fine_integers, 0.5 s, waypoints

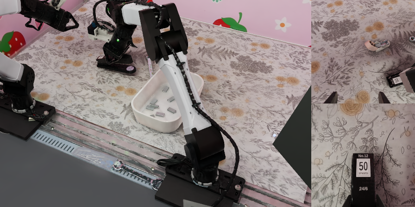R 305 170 50, 1 45 -89, 100 3 3, 25. L 293 313 167, 74 -20 -64, -26 -97 0, 50. Camera -535 -444 795, 65 34 -69, 45 -89 -2
30495,16998,5005,-19281,-20067,-4898,2534,29343,31336,16709,27287,-3636,12683,4956

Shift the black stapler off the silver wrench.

28346,17752,5496,-13722,-22621,-4208,1202,29301,31398,16757,27312,-3561,12622,4994
